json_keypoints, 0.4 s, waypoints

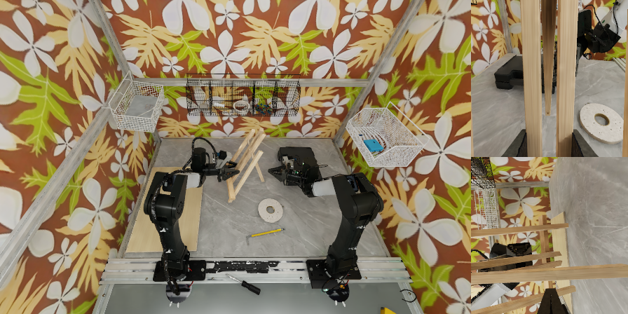R 402 -89 126, 38 91 -18, -8 -16 -98, 0. L 387 78 167, 14 -98 -13, -99 -14 2, 38. Camera -135 91 880, 64 -1 -77, -1 -100 1
{"right": {"points": [356.2, -197.8, 147.5, 402.3, -87.2, 135.7, 400.7, -90.4, 116.0]}, "left": {"points": [370.3, 196.0, 182.3, 358.3, 74.0, 167.8, 415.5, 82.2, 166.6]}}

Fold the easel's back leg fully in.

{"right": {"points": [350.7, -135.5, 122.3, 397.0, -25.1, 109.7, 395.3, -28.5, 90.0]}, "left": {"points": [370.4, 195.9, 184.0, 376.5, 76.6, 168.3, 396.3, 79.4, 168.0]}}
